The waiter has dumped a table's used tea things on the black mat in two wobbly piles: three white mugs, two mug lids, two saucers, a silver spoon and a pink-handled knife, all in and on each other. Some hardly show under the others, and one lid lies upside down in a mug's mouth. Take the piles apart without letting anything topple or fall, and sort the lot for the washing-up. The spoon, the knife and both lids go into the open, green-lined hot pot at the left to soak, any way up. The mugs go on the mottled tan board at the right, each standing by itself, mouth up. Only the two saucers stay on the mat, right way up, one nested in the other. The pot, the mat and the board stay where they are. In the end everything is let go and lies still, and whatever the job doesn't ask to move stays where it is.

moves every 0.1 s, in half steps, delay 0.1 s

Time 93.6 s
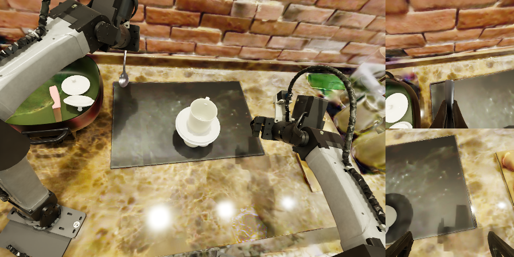C559 R584633337500576566600500501093 L467607386498562578600498504009

R422418503529478505500 L415526480486492500493
R430422500529480505500 L423526477486494500493
R432424502527482505500 L424526475486494500493
R432426502527484505500 L424526475486494500493
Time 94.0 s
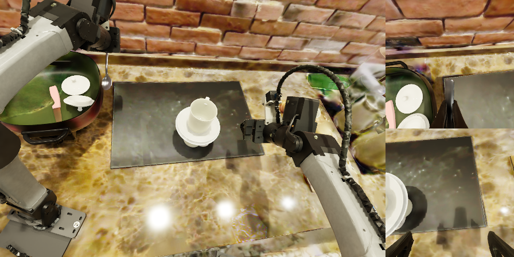C559 R574630333494575566599500510093 L452614386493569572599499511009

R432426504527484507500 L426526474486494498493
R436428504527486507500 L428530472486494498493
R438428503527486507500 L428532470486494498493
R440428505527486507500 L432530470488494497493
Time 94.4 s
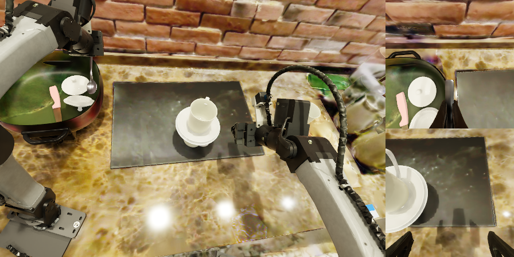C559 R565629329489575565598500518093 L437622384488576564598500518009

R440428507525486509500 L432530472488494497493
R442430507525488509500 L434530472488494497493
R442430507525488509500 L436528471488494497493
R443428509527488509500 L436532469487494495493
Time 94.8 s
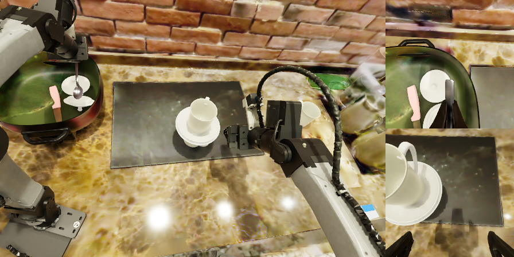C559 R558628326485576563597500523093 L425629381485581557597501525009

R443428509527488511500 L436536467485494496493
R445430511527490511500 L438538469485494496493
R447432512527490511500 L440542469485494496493
R447434512525490511500 L442548471485496496493
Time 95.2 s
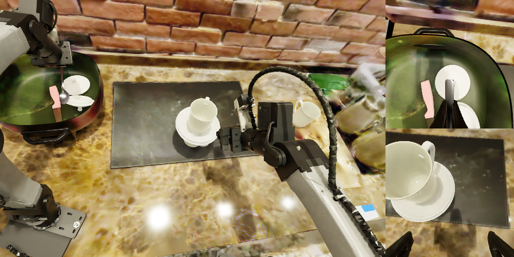C559 R552627324483576563596499528093 L413635378483584551595501531009

R447434512525490511500 L442554471483496496493
R447436514526490513500 L441558475483494494493
R448436518526490513500 L441562477485494494493
R450438522526492513500 L441564477485494494493
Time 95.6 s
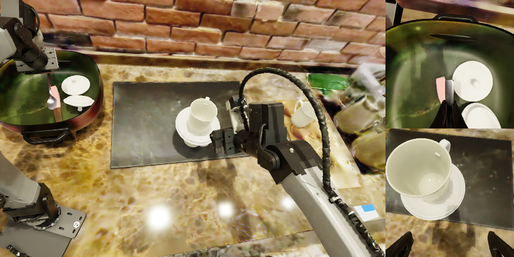C559 R547628323481576562595499531093 L403641375482588544593501536009

R450440524526492513500 L441564477485496494493
R453442528526492513500 L446560482487496495493
R455444531526494515500 L454554485489498495493
R458444533526494515500 L466548486491500495493
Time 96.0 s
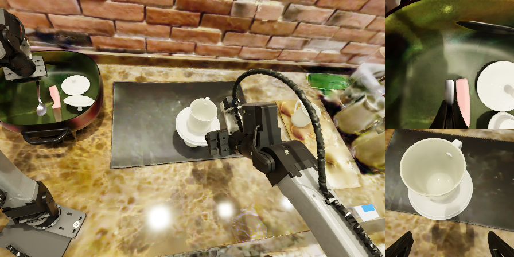C559 R544628321480576561594499533093 L392651371482591536591502541009

R462446535526494515500 L481532490496502496493
R462446535526494515500 L489530493
R462446535526494515500 L495532495498502498493
R462448535524494513500 L498534496
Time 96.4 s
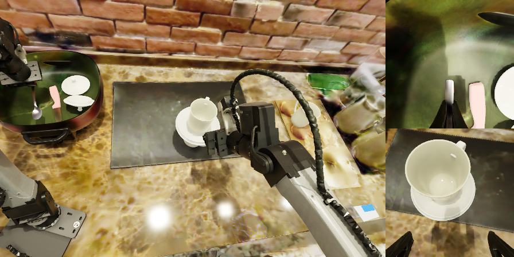C559 R542627321479576562594499534093 L388656370482592534591502542009

R462448535524494513500 L497532494
R464448536524494515500 L497528494
R464444534526494515500 L495526495498502496493
R464442534526494515500 L496526496
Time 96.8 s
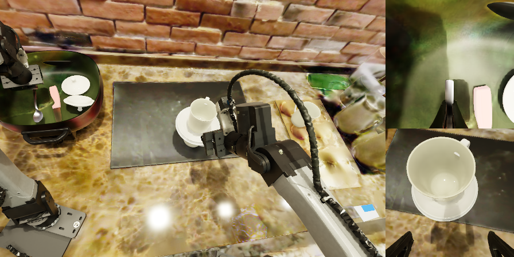C559 R541628321479576561594498534093 L387659370482593534591502542009

R462442535526494515500 L497528494
R464442534526494515500 L501522494
R466442536526496515500 L503516494
R468442536526496515500 L504510496
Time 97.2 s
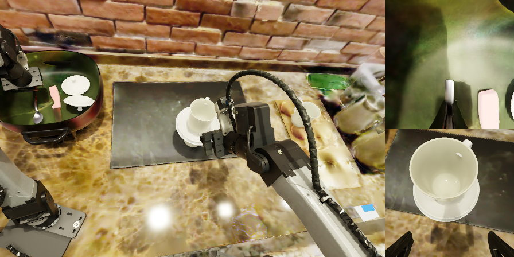C559 R541628321479576561594498535093 L386661370483593533591502542009

R468442536526496515500 L503510494
R468442536526496515500 L503512494
R472444534524496515500 L503512494
R477450529522496514500 L503510494
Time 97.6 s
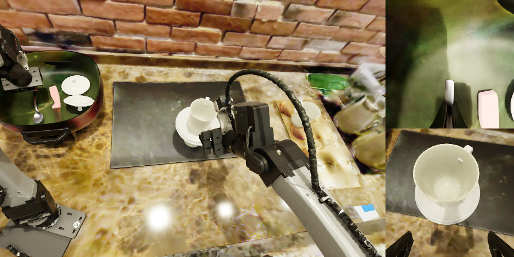C559 R539627322478574563594499535093 L386662370483593534591501542009

R483456524517496510500 L504506496
R486464518513498509500 L502502498
R491476511509498505500
R496490504
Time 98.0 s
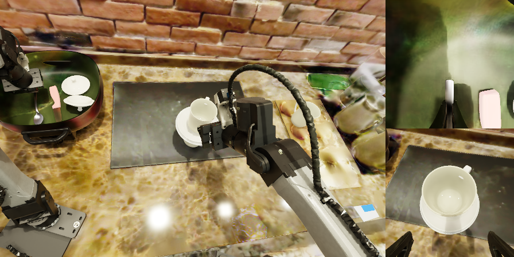C559 R537621326474567569593500536093 L387663370484593533591501541009

hold
R502504498
R502504498
R502504498
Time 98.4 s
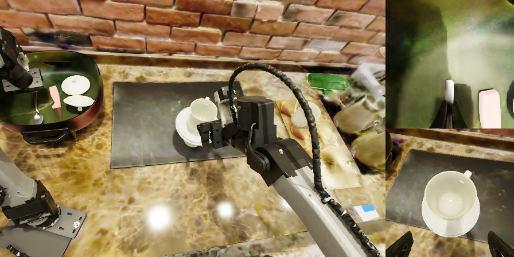C559 R537621326473567569593500536093 L387663369484593533591501541009

R502504498
R502504498
R502502498
R502504498
R502502498
R502502498
R502504498
R502502498
R502504498
R502504498
hold
R496520517
R490536535
R484550552
R481554561
R483542556
R489522542506500503500
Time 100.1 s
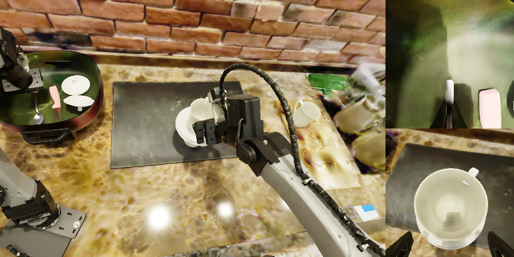C559 R535630332474570566593500536093 L387663369484593533591501541009

R490512537508500503500
R492508535508500503500
R490514533506500501500
R492518531
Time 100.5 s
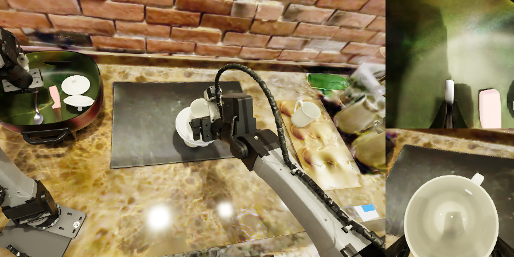C559 R533633336474569567593500536093 L387663369484593533591501541009

R493512529
R493506529506500501500
R493504529506500503500
R493504529506500503500
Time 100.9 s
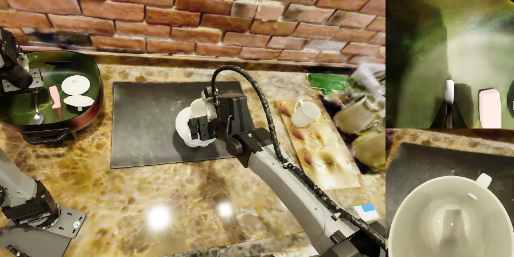C559 R532636338474570567593500536093 L387663369484593533591501541009

R495500525506500503500
R494496521506500501500
R496492519506500501500
R498492516
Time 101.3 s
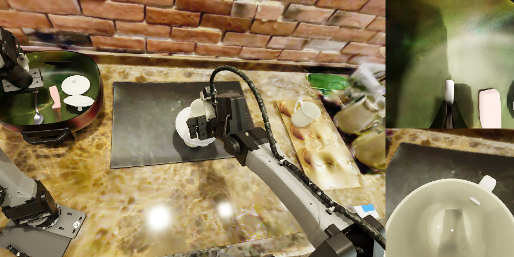C559 R532637339474569567593500536093 L387663369484593533591501541009

R498492516
R498492516
R500494514
R501494510
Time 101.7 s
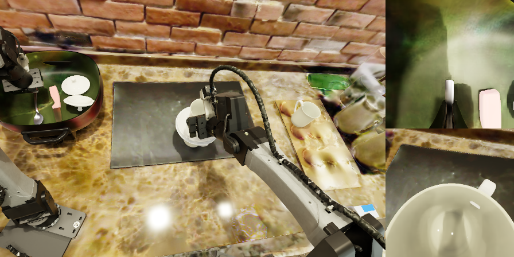C559 R531637341473568568593500536093 L387663369484593533591501541009

R500496504
hold
hold
hold
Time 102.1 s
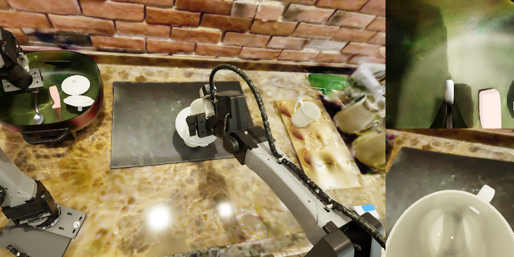C559 R531636341473567569593500536093 L387663369484593533591501541009

hold
R502502500498500500460
R502502500498500500460
R502502500498500500460
R500502498498500500460
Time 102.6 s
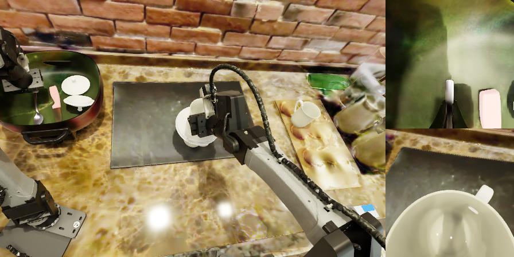C559 R531636342473567569593500536081 L387663369484593533591501541009

R500502498498500500460
hold
R500486500 L500500500498500500535
R500470500 L500498500498500500535
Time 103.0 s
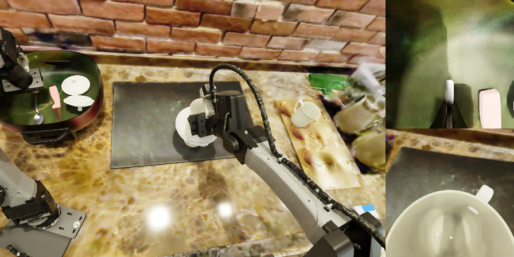C559 R531636342473568569593500536081 L387663369484593533591501541017

R506448503500502502490 L500486500500500500525
R511426507504506502490 L500474500
R538420514508512503490 L500458502
R561426519508516503490 L502446500502500500500
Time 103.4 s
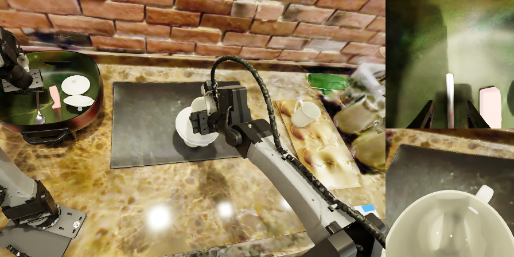C559 R532631342475570567594500535081 L387662369485594531591501541042

R572444516508518503490 L502442500
R582454510508520503490 L506438497504502496500
R580454509510518503490 L513436492503502494500
R574450509514516502490 L515436492503502492500
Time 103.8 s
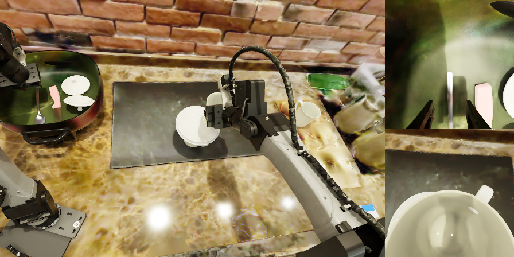C559 R546630345483573567597501524081 L387657369486594530591500541042

R574448509516516502490 L527432489505504489500
R578448509516516502490 L535428488505504487500
R573450507516514502490 L539432487504504485500
R575452507516514502490 L557428485506506483500
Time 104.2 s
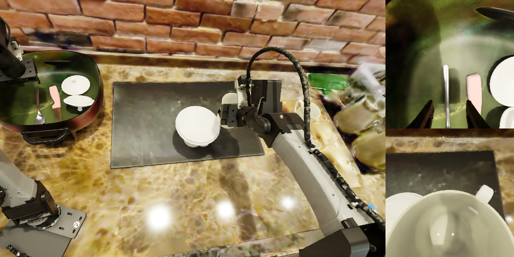C559 R558631346489573567599500515081 L389651368490595530591497540042

R573454505518512502490 L574430481506506479500
R567456504518512502490 L582432480506506479500
R565460506518512500490 L595436483505508477500
R561462507518510500490 L601444482505506477500
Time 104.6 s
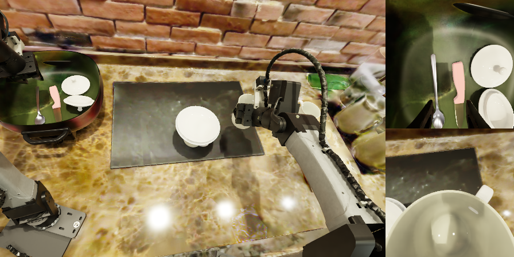C559 R573631347496573568600501505081 L398643366500595530592488538042

R563464509518510500490 L606450477505506475500
R545464509518506500490 L584458482504504479500
R548468510518508500490 L586464480503504477500
R552472512516510498490 L590474477501504478500
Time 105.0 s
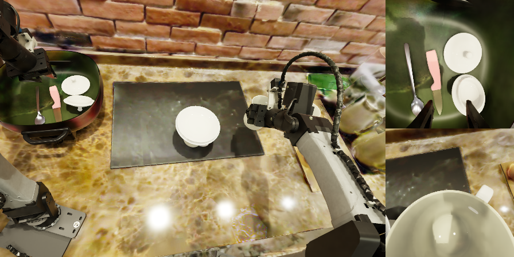C559 R583631347501573569600501497081 L410638364509595531591480535042

R560478515516510498490 L604476476501506476500
R546480515516508498490 L588476476501504478500
R554484516516510498490 L586476476503504477500
R556488517514510498490 L588480476503502477500
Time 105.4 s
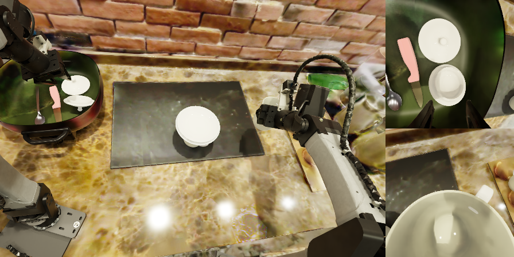C559 R592631347506572569600501490081 L422636362518594530590472533042

R567494518514512498490 L604480474503504475500
R546492517512506497490 L582478482504504479500
R554490516514510496490 L579476485505504477500
R560486517516510496490 L581478484505502477500
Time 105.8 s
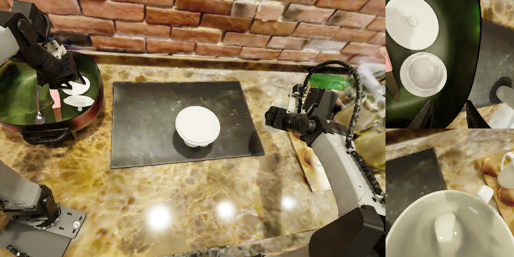C559 R602634347510573568599501483081 L434635359527592529588464531042

R567486518516512496490 L590480481505504477500
R577492517516514496490 L602476478505506475500
R584494516515516494490 L602476478507504473500
R573488518517512494490 L588478479505504475500
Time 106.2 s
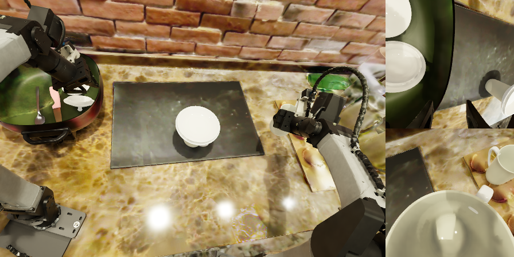C559 R613638347516574566597502475081 L448634356536589527585457529042

R573486520517512492490 L588480476505504473500
R577486519517514492490 L588480476507504473500
R569484520517512492490 L580484474505502477500
R575484519517512492490 L579484470507504475500
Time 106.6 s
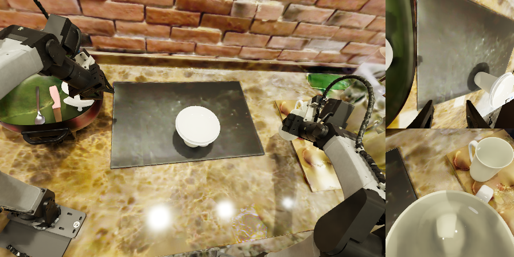C559 R624644346521574564595501467081 L460635351545586525582449528042

R581478521519514492490 L579484470507502475500
R571470522519512490490 L567486472507502477500
R575472521519514490490 L571484473507504477500
R579476521519514490490 L572484475507504477500
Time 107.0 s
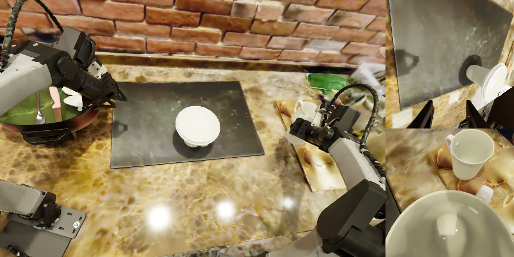C559 R635648344526574562592501460081 L469635347552582525578443527042

R569474522519512490490 L562486479506504479500
R571482522517514490490 L563486474505504477500
R579486517517516490490 L565484474507504477500
R565476519517514488490 L556482477508504479500
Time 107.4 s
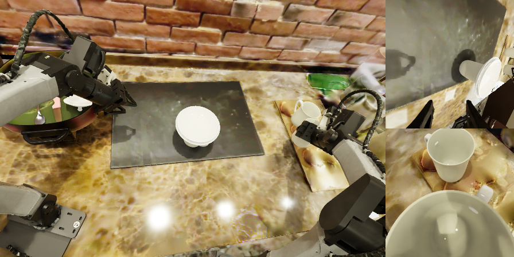C559 R644652345529574560589501455081 L477637343557578524574438526042

R571482518517516488490 L560482477508504479500
R573486518517516488490 L564482478507504477500
R581494519517518488490 L571488471507506477500
R579502517517520488490 L573488471507506475500
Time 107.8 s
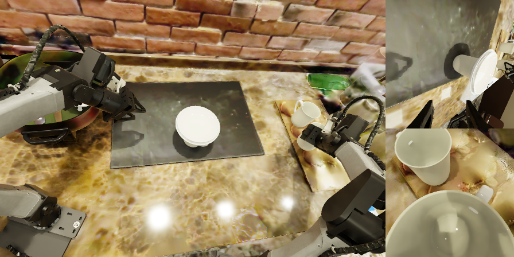C559 R653657344533574559586502449081 L485639338563574522570433524042

R568504514515518488490 L570486478507504475500
R558500515515518488490 L568484482507502475500
R541480521516512486490 L551478490510502479500
R533478520516510486490 L548480494508502481500
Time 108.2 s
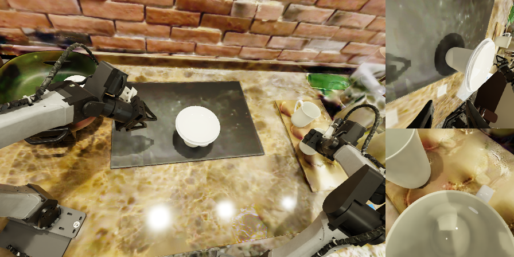C559 R660664343538573556582501443081 L494640334568570521566428523042

R526486517513508488490 L544484497508502483500
R524492513513508490490 L543488493506504483500
R520494512511508491490 L539498493505504487500
R515496508509506493490 L532502496505502489500
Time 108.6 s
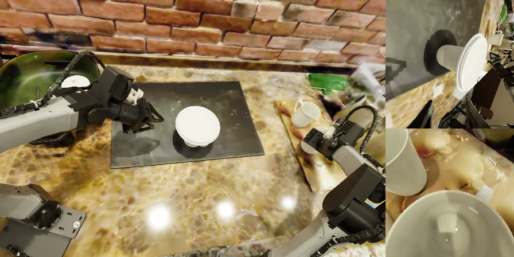C559 R662664345540571558581501442081 L499640334572566522562425522042

R511498507507506493490 L530500498505502489500
R511500505505506493490 L528500499505502491500
R508504503505506495490 L528498499505502491500
R510506501505506495490 L528500499505502493500
